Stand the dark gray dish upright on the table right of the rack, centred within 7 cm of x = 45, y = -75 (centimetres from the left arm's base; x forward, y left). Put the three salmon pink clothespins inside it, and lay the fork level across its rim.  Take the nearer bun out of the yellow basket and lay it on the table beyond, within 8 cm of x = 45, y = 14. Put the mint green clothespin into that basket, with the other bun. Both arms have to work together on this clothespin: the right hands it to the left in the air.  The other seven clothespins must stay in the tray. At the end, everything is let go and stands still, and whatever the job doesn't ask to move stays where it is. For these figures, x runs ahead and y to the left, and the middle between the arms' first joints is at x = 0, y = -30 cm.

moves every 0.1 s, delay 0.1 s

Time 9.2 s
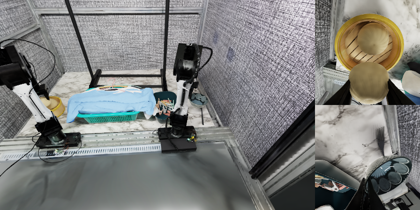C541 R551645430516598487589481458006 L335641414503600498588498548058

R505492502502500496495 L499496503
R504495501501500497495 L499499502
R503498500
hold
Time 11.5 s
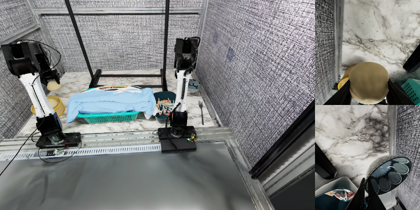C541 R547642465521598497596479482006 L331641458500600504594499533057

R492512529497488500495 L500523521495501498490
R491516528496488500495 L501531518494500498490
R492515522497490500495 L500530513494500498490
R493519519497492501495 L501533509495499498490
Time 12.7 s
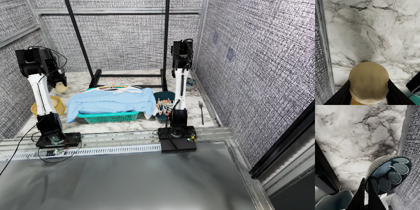C541 R544651480522598497598478495006 L330656469501600502595499531057

R497515508 L501526497496498499490
R496516507 L501525498496498499490
R496514507 L502523497496499499490
R496511506 L502521495496499499490
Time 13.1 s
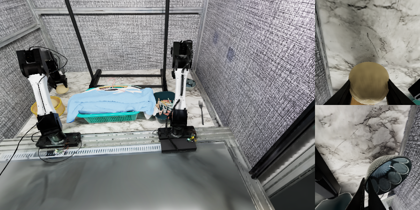C541 R544653481522598497598478496006 L330659470500600503595499531057

R497510504 L502519494496499499490
R497509504 L502517493496499499490
R497509504 L502516494496499499490
R497509503 L502515494496499499490
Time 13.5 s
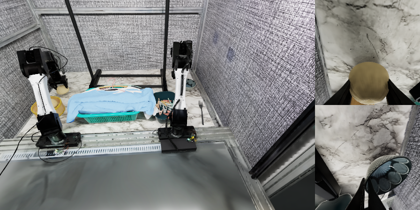C541 R544654481522598498598478496006 L330660470501600502595499531057

R497507503 L502513494496499499490
R498505502 L501510495497499499490
R499502500 L500505497
hold
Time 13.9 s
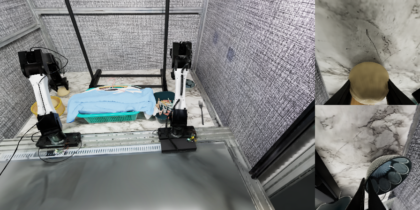C541 R543655482522598498598478498006 L330663469502600499595498531057

hold
hold
hold
hold
R500500499499500501524 L500499500500500500530
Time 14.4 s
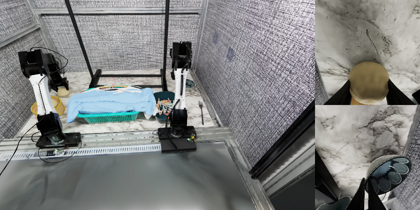C541 R543655482522598498598478498008 L330663469502600500595498532061

R500500499499500501524 L500499500500500500530
R500500499500500501518 L500499500500500500520
hold
hold
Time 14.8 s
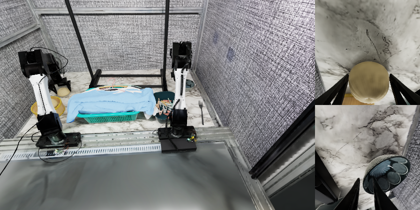C541 R543655482522598498597478498028 L330663469502600500595498532085

hold
R495485499 L500488500
R492469498 L500477500
R491463487500498502500 L500462501
R490465474500495502500 L500452501
R490474470499494503500 L501459498
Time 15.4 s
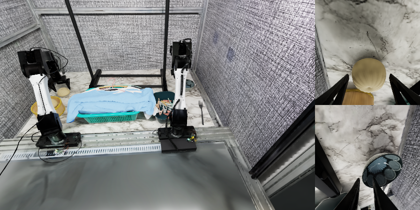C541 R542647479522598499598478500028 L329654471501600501595499532085

R488482463498493503500 L502463494
R485491462499491504500 L503467491
R484497464499492504500 L503469493
R480495468501490504491 L502478495
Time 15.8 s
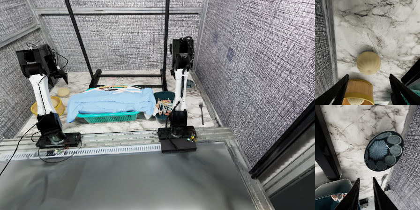C541 R540645467520598496598480507028 L329646471501600501595499532085

R477493472503489505491 L503489494
R474494467502487505495 L502495494
R472494465502487505500 L501496497
R471494466502488505500 L501496499
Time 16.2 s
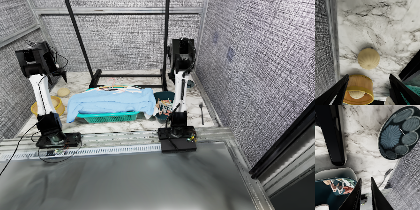C541 R533643456517598498597483518020 L330644469502600499595499532085

R471496466502489505500 L500495499
R473502467501489506500 L500496500
R476506469501490505500 L500496500
R479509474501491505500 L500498500
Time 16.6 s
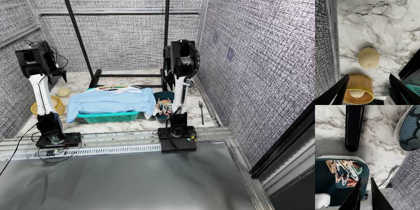C541 R526643445515599501595486529020 L330644469502600499595499532085

R482508480501492505500
R487505489502495504500
R492507495502498503500
R494510498502499502500
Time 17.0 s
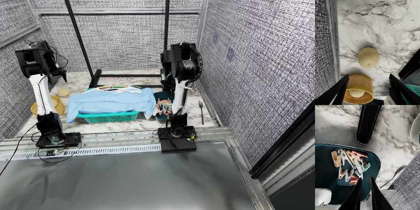C541 R523646440512599502593488535020 L330644469502600499595499532085

R496513498
R496512499
R496511500
R496510500
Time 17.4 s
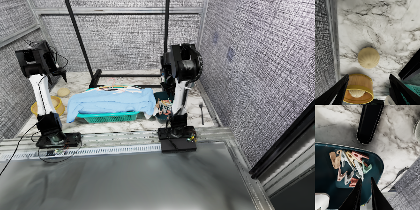C541 R523649440512599502593488535020 L330644469502600499595499532085

R496511499
R496511498
R496509498
R496507498
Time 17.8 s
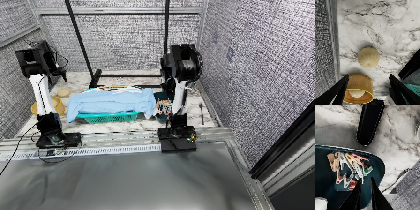C541 R523651440512599503593487535020 L330644469502600499595499532085

R496505498
R496504498
R496505497
R496504497
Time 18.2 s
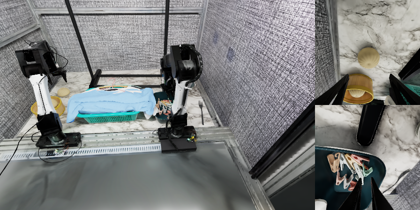C541 R522651440512599504593488535020 L330644469502600499595499532085

R497503498
R499502499
R500501500
hold
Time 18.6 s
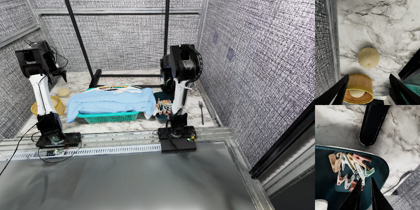C541 R522652439511599503593489536020 L330644469502600499595499532085

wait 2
R499501500
R497503499499501500500
R498509499
R499514499
R501514500
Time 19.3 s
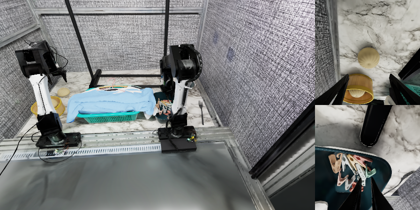C541 R521654439511599501593489536020 L330644469502600499595499532085

R501512502
R501509504
R501508504
R501508503
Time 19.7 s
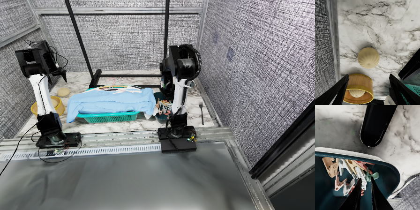C541 R521658439511599501593489536020 L330644469502600499595499532085

R501508503
R502509503
R502506503
R501503502
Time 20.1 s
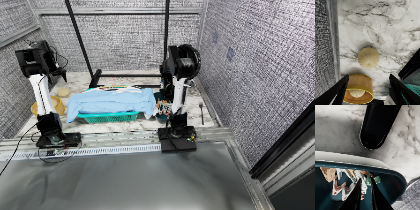C541 R521661439511599501593489536020 L330644469502600499595499532085

R501500502
hold
hold
R501500501500500500480
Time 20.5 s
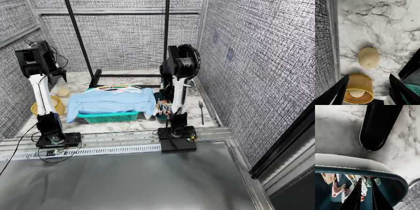C541 R521661439511599502593489536020 L330644469502600499595499532085

R501500500500500500480
R501500500500500500493
hold
hold
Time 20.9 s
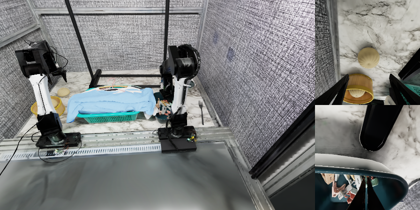C541 R521661439511599502593489536003 L330644469502600499595499532085

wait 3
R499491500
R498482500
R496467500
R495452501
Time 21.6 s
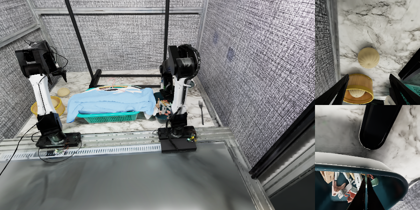C541 R521659439511599501593490535003 L330644469502600499595499532085

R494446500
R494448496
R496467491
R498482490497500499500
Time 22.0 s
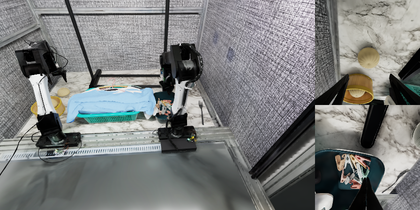C541 R520645441510599504593489535000 L330644469502600499595499532085

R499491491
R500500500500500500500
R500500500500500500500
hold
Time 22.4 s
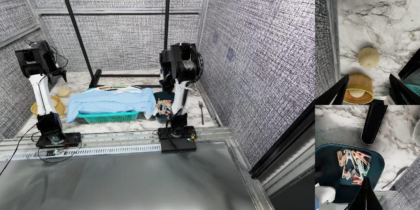C541 R520644440510599502593490535000 L330644469502600499595499532085

hold
R503508491503501503500
R507517482507503506500
R511525477512504510500
R509522484516504512500
R503513499516502510500
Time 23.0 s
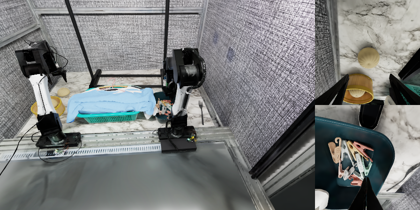C541 R525653429504600505596495529000 L330644469502600499595499532085

R498512510512499506500
R496512515509498504500
R498515512506498502500
R499514509505499501500
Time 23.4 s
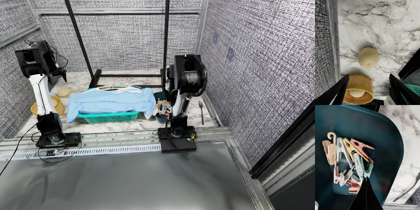C541 R524659429499599512596497528000 L330644469502600499595499532085

R499511509504499501500
R499508510504499501500
R499508510504499501500
R499505508503499501500
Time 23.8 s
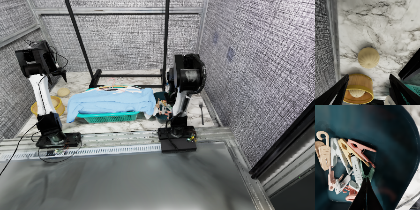C541 R525662430499599513596497529000 L330644469502600499595499532085

R499506507
R499508507
R499510507
R499510507
R499509507503499500500
R499508508503499500500
R499508507503499500500
R499508507503499500500
R499508507503499500500
R499508507503499500500
R499508507503499500500
R499508507503499500500
R499508507503499500500
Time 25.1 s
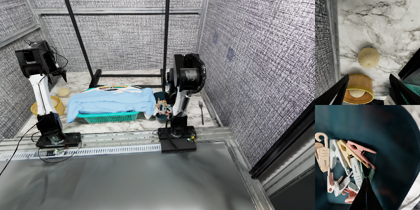C541 R524663430498599514596497529000 L330644469502600499595499532085

R499508507503499500500
R499508507503499500500
R499508507503499500500
R499502505503499500500
R499496503503499500500
R500497505
R500497507
R500500508
R500503508
R500505508
R500508509
R500508509
R500507509
R500505510504500500500
R500505510504500500500
R500505510504500500500
R500506509503500500500
R500506509503500500500
R500506509503500500500
R500506509503500500500
R500506510503500500500
R500505510504500500500
R500505510504500500500
R500505509504500500500
R500506509503500500500
R500499504503500500500
R499491500
R500491502
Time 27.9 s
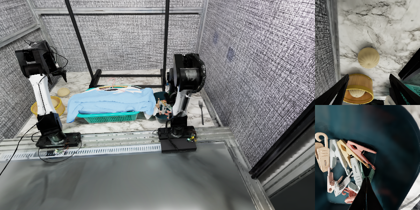C541 R524662430498599514596497529000 L330644469502600499595499532086

R500490505
R500492505
R500493505
R500493506
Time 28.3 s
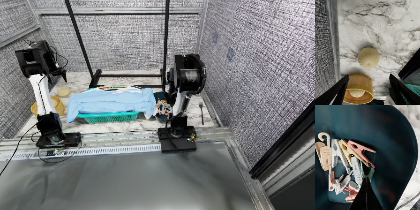C541 R524662430498599514596497529000 L330644469502600499595499532086

R500493506
R500493506
R500493506
R500495505
R501497503
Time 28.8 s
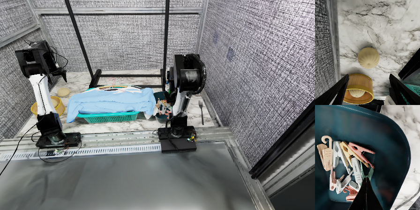C541 R524660432498599515596497529000 L330644469502600499595499532086

hold
hold
hold
hold
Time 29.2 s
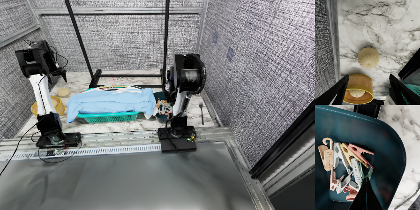C541 R525660432498599515596497529000 L330644469502600499595499532086

hold
R501500503
R501501505
R501504505
R500508504
R500507504
R500508504
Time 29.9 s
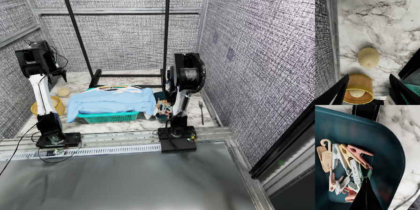C541 R525661433499599515596497529000 L330644469502600499595499532086

R500510503
R500509502
R500511500
R500512499
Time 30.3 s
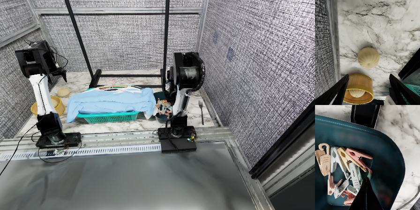C541 R525662434499599516596497529000 L330644469502600499595499532086

R500512498
R500510497
R500508497
R500507496
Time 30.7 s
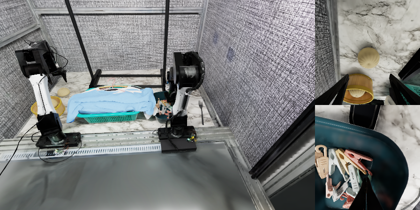C541 R525663435499599516596497529000 L330644469502600499595499532086

R500507496
R500507495
R500506496
R500503498
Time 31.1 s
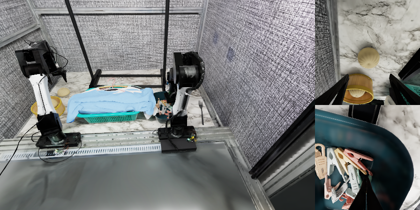C541 R525664434499599515596497529000 L330644469502600499595499532086

hold
hold
hold
hold
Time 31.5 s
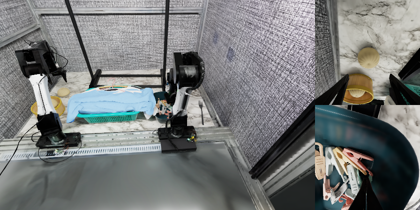C541 R525664434499599516596497529000 L330644469502600499595499532086

hold
R497501498
R494501497
R491501496
R490500496
R490499497
R491499497
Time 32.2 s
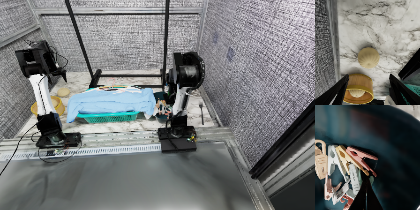C541 R523665433498599515595497530000 L330644469502600499595499532086

R493495497
R496492497
R500485497502509499500
R503481496502517498500
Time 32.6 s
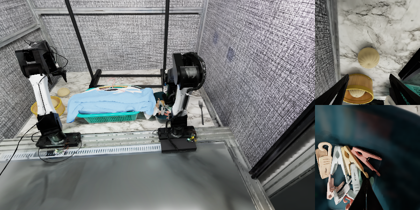C541 R521664432498599516596498527000 L330644469502600499595499532086

R506482496502519498515
R508485497502518498515
R509488498502517498512
R510489499503516498500
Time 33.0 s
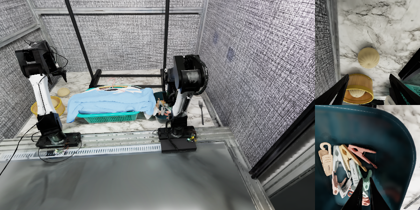C541 R523661430501599517599497512014 L330644469502600499595499532086

R508491500503512498500
R507492501502509498500
R505495500501506498500
R504495500500504498500
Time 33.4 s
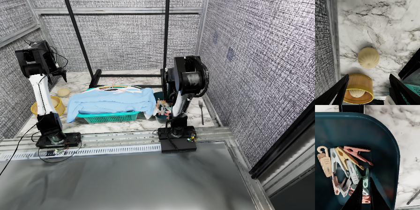C541 R524660430502598518600497506014 L330644469502600499595499532086

R504495500501503498500
R503495500501503498500
R503495502501502498500
R501496502
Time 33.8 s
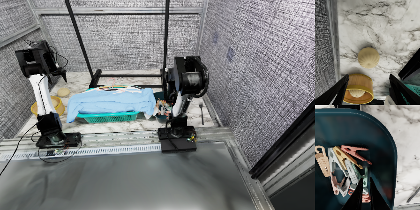C541 R525659429504598518600495503014 L330644469502600499595499532086

R500497503
R499498502
R500498502
hold
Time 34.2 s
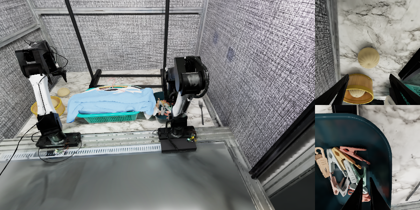C541 R525659430505598518600494502014 L330644469502600499595499532086

hold
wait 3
R498505500499499502500
R497510500497498504500
R497513500497498504500
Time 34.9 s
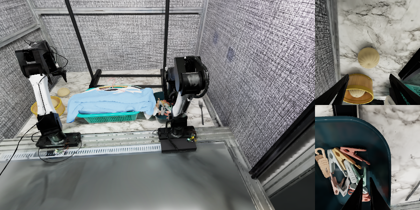C541 R525659430505598517600495503014 L330644469502600499595499532086

R497515501498498504500
R497514502500499503500
R498512501
R498514499
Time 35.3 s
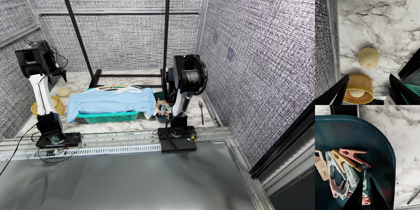C541 R525661431503598518600496503014 L330644469502600499595499532086

R499515498
R499517498
R499514497
R498511497
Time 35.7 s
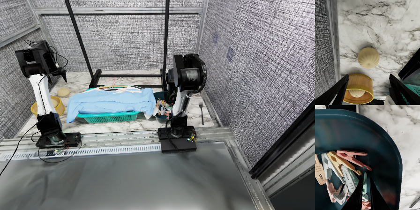C541 R525664432503598517600496503014 L330644469502600499595499532086

R498508497
R498508496
R499508495
R499508495498499501500
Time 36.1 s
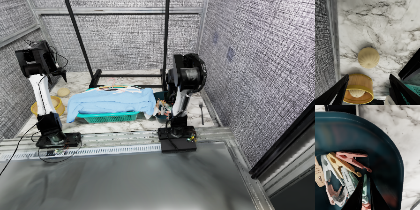C541 R525664432503598518600497503014 L330644469502600499595499532086

R499507495
R499504498
R499502499
hold
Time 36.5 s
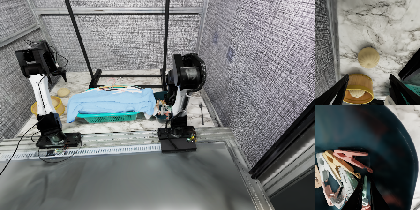C541 R524666431502599517600497504014 L330644469502600499595499532086

R500501499499500501485
R500500499499500500485
hold
hold
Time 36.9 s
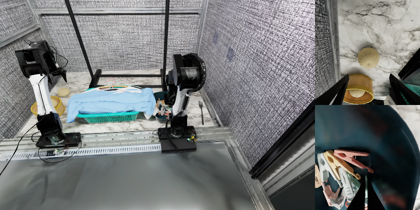C541 R524666431501599517600498504004 L330644469502600499595499532086

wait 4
R500493497
R500485494
R500474493
R500464496
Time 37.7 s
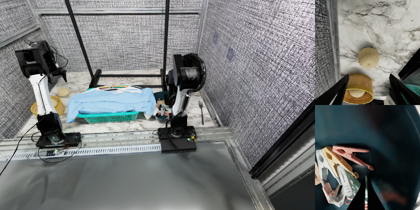C541 R524662429502599515600498504004 L330644469502600499595499532086

R499453496
R499448491
R499451488
R500458486
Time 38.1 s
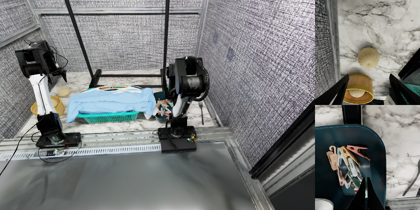C541 R524647429501598518600498504004 L330644469502600499595499532086

R500475487
R500488489
R500494493
R500495498
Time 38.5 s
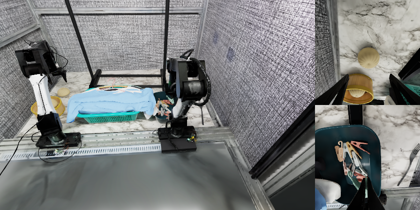C541 R524644426501599514600498504004 L330644469502600499595499532086

R500494501
R500494503503500500497
R500494503503500500497
R500495503
